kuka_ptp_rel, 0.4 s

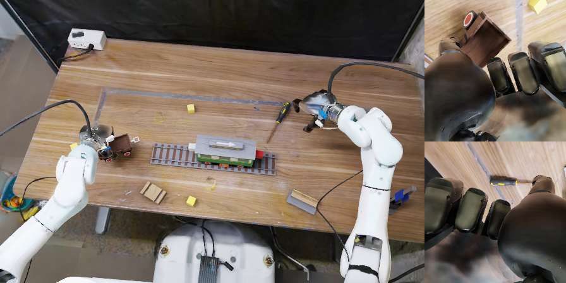R joints -36 -26 8 -99 -55 39 62, 597 -246 179, 2 20 -98, -94 -34 -9, 58, tips 30 -125 247, 32 -195 248, 32 -137 144, 51 -142 133, 63 -144 118. L joints 76 63 0 -128 42 35 -41, 479 381 99, 1 2 -100, 89 46 2, 56, tips -47 134 237, -48 202 237, -17 148 143, 1 156 132, 19 161 122. Camera 32 1 1135, 43 4 -90, 9 -100 0

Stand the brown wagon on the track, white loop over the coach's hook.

R: GRIP(59.7)
L: PTP_REL {A1 -13.82, A2 -0.02, A3 13.75, A4 0.99, A5 0.13, A6 -12.86, A7 0.24}
L: GRIP(42.1)
